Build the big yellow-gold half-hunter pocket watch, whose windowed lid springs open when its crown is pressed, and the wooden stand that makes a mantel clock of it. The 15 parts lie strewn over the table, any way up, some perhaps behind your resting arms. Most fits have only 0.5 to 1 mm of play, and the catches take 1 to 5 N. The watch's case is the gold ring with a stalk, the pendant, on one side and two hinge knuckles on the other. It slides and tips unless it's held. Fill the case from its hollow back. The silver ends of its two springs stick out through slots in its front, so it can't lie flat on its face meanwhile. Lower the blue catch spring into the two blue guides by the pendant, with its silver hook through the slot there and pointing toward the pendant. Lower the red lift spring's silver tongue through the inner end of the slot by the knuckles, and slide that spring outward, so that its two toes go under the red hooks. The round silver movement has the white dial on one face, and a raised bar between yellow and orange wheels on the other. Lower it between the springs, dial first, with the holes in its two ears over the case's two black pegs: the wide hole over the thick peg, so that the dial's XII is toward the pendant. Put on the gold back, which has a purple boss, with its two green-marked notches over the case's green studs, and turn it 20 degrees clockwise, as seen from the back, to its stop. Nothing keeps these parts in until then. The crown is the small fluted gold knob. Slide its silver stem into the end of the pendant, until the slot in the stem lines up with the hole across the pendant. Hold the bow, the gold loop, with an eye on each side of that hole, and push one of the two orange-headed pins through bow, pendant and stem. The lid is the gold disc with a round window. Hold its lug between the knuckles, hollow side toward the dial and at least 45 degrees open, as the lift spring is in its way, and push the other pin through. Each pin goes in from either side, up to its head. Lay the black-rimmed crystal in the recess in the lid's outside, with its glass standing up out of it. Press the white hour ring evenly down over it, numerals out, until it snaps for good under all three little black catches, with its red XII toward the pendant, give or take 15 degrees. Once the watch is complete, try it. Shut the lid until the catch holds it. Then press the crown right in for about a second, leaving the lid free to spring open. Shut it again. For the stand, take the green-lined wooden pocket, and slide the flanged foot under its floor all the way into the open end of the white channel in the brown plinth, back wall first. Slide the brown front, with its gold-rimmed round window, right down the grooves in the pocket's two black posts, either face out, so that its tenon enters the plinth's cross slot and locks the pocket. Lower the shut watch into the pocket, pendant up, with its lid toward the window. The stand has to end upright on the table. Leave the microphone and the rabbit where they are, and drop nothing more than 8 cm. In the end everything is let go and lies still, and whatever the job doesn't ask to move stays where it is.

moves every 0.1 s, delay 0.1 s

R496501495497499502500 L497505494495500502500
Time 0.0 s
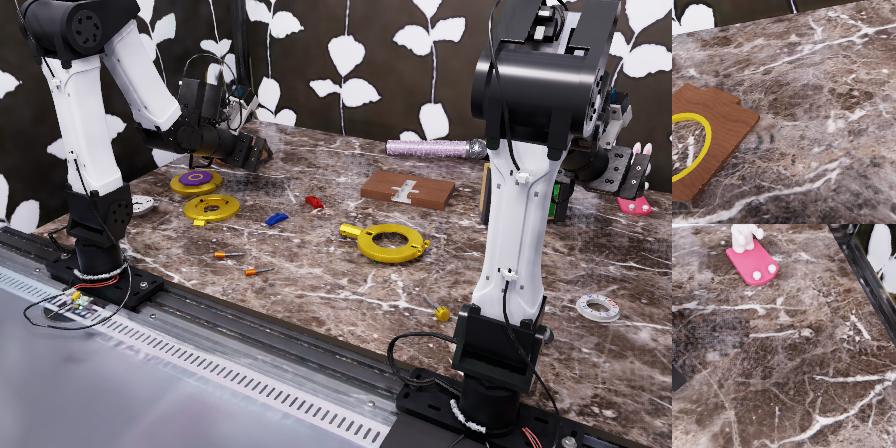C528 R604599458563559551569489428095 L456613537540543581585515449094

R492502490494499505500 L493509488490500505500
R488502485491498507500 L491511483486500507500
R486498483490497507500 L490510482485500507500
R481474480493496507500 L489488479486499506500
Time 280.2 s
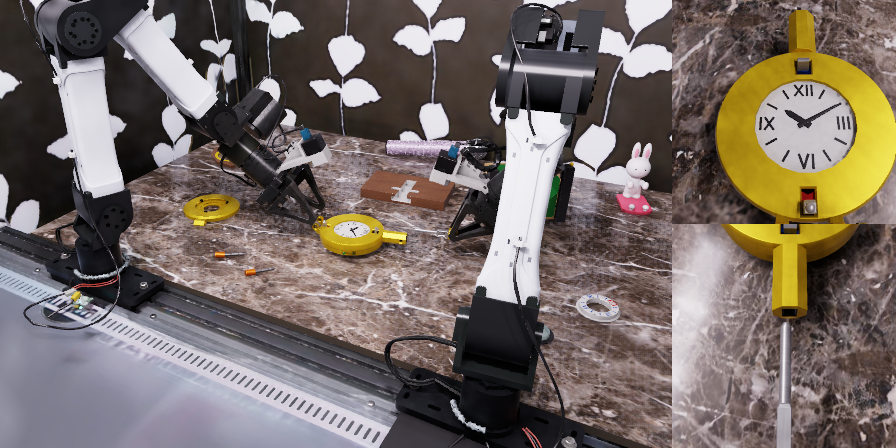C528 R547622462438577518527500596019 L492622481575563480474501404052

L501513493
L501513492500501501500
L500511493
L499508494
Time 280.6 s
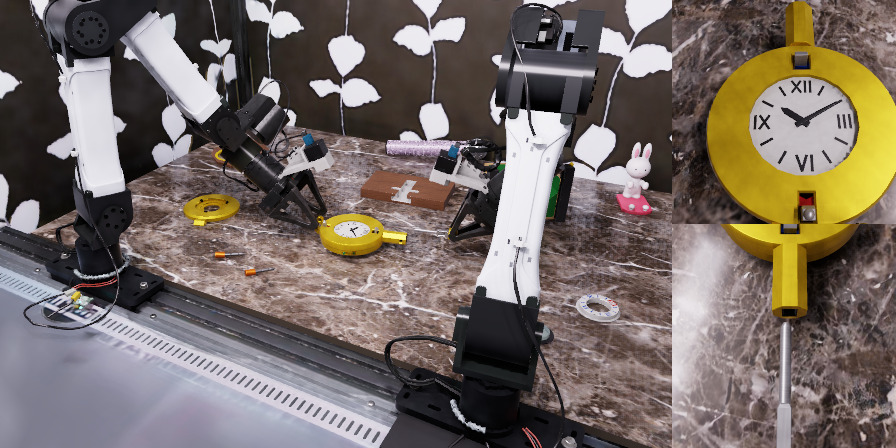C528 R547622462438577518527500596019 L493624480574564479473500404052

L498506495
L498506494
L497506494
L497506494
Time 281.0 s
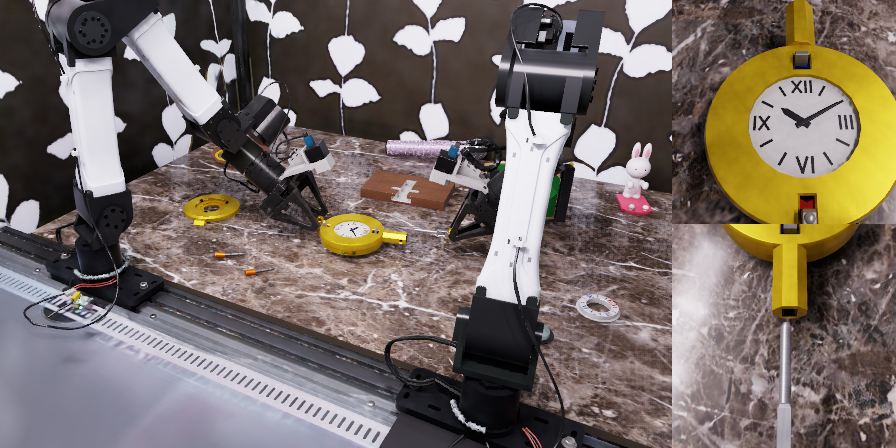C528 R547622462438577518527500596019 L493624480574564479473500404052

L498505495
L500502498
hold
hold
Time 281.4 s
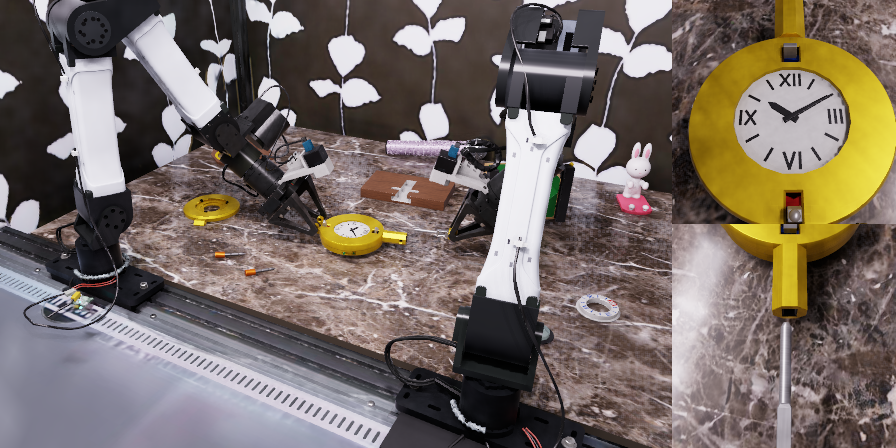C528 R547622462438577518527500596019 L492626479574564479473500404052

hold
L499501500499500500468
L499501499499500500468
L499501499499500500483
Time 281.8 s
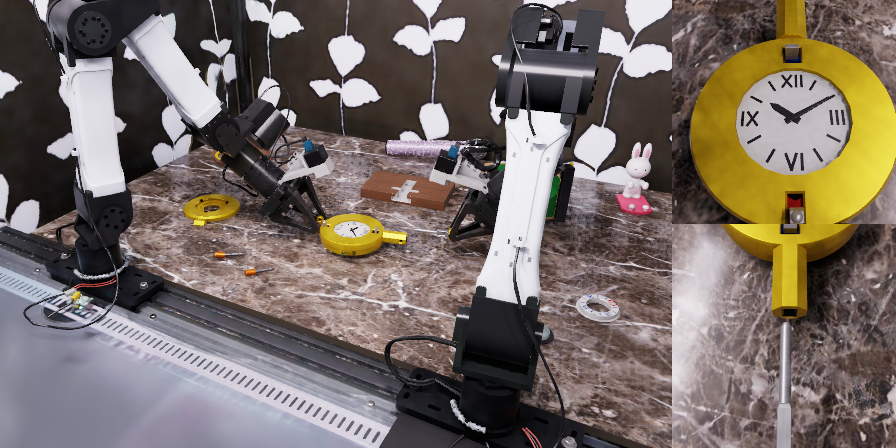C528 R547622462438577518527500596019 L492626479574564479473500404036

L499500499499500500486
L499500499499500501485
L499501500499500501485
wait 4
R500503502501501499490
R500505504502501499490
R499509504
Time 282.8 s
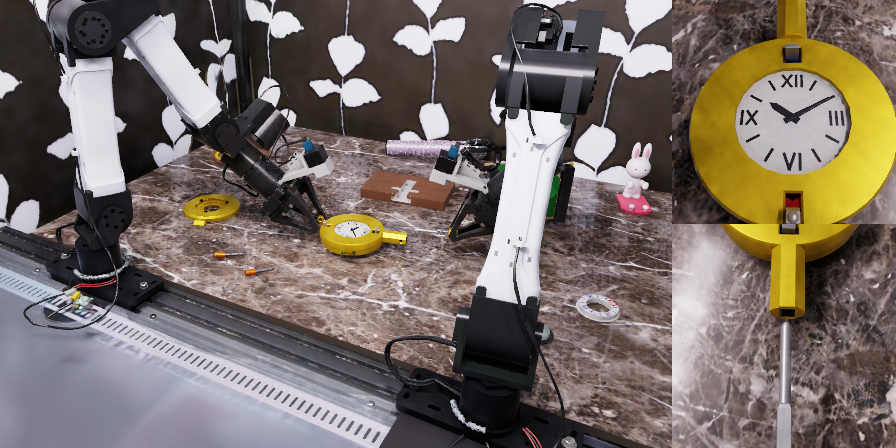C528 R547622463439577518527499596019 L492626479574564479473500404035

R498512502
R496513499
R494515497497501501490
R493516495496500501490
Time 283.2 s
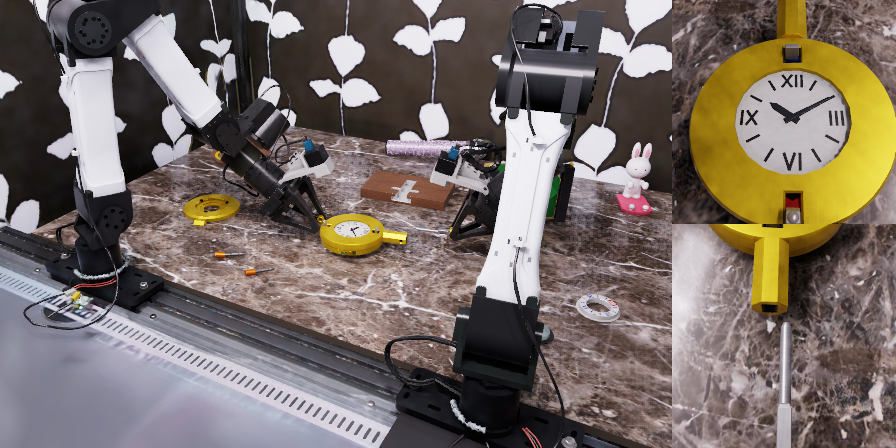C528 R548623465440577521527495596019 L492626479574564479473500404035

R492516495495500502490
R491515494495500502490
R490513494495500502490
R490511494495500502490
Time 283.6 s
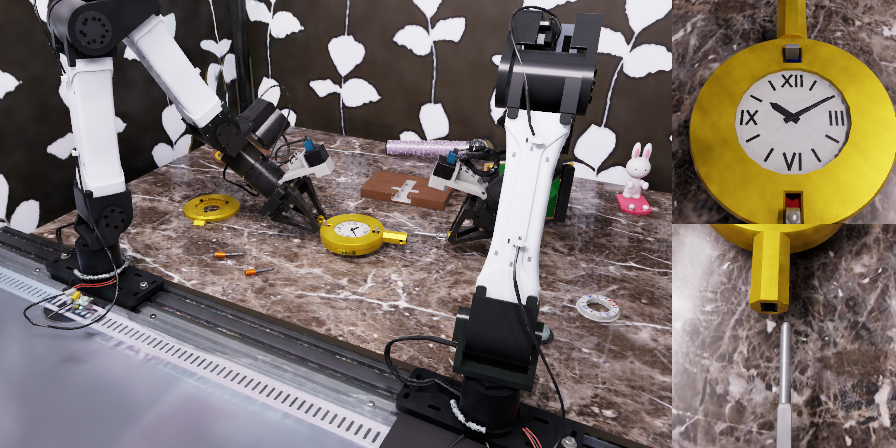C528 R547625465440577521527495596019 L492626479574564479473500404035

R492510494495500502490
R493510494496501501490
R494509494496501501490
R494509494496501501490
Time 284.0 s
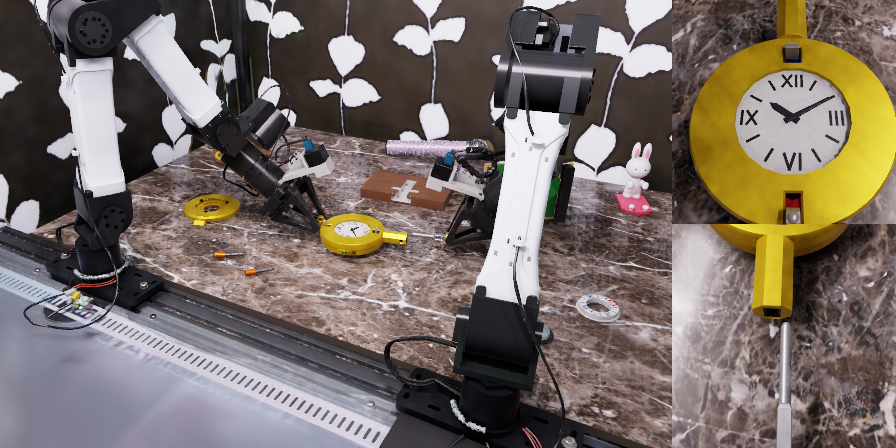C528 R546626465439577520527496596019 L492626479574564479473500404035

R495507495496500501490
R496506496497500501490
R497505496
R498504497
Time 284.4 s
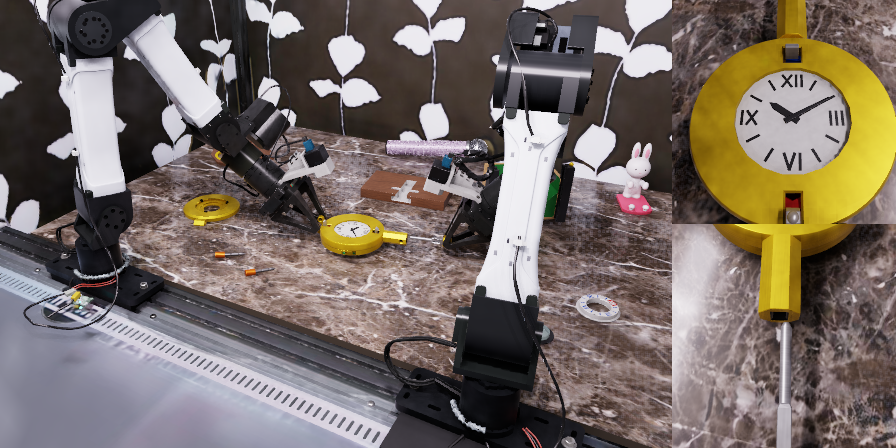C528 R545627464439577519527498596019 L492626479574564479473500404035

R499502498
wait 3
R499500501
R497500501
R495500502499499500490
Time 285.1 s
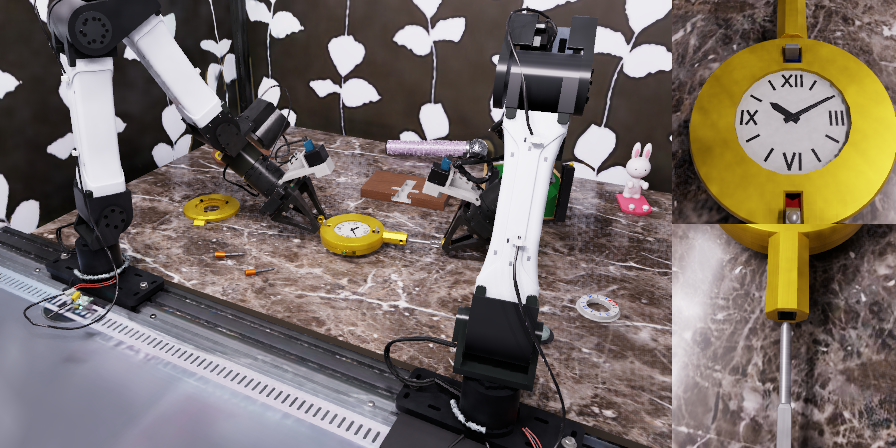C528 R544628463439577518527499596019 L492626479574564479473500404035

R493500502
R491499503
R490498504
R487498505
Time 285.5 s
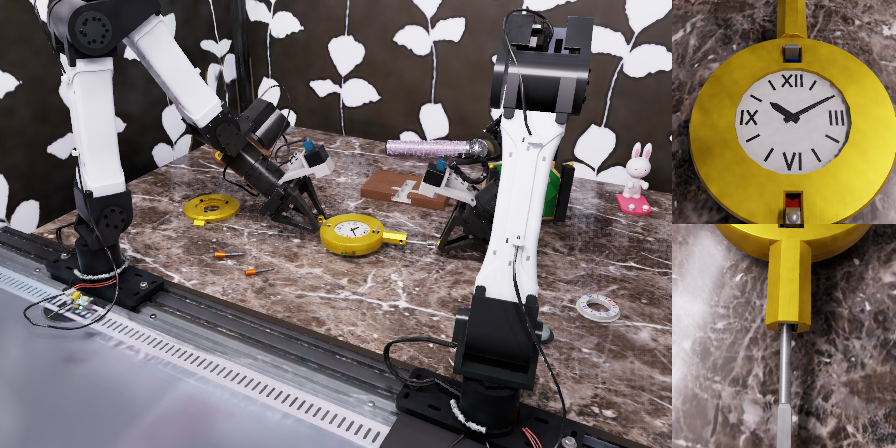C528 R543628464439577517527500596019 L492626479574564479472500404035

R484498506
R484497506
R489497504
R493497502
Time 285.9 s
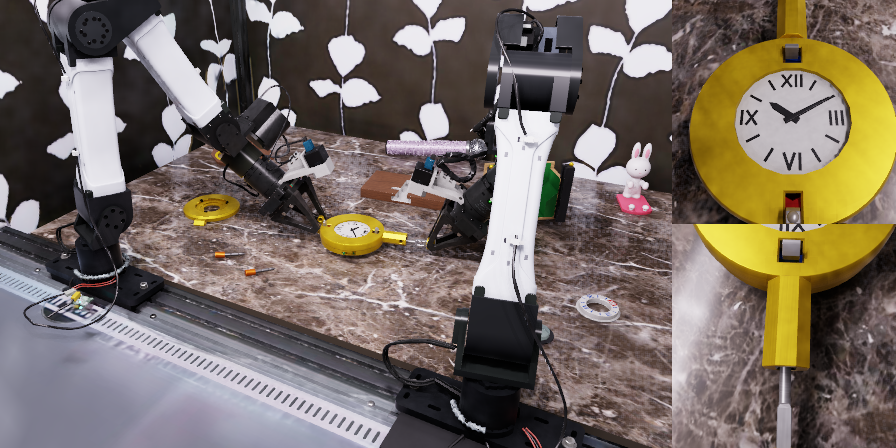C528 R538628465438577516526501597019 L492626479574564479472500404035

R492497503
R491497503
R489496504
R488496505503499499490
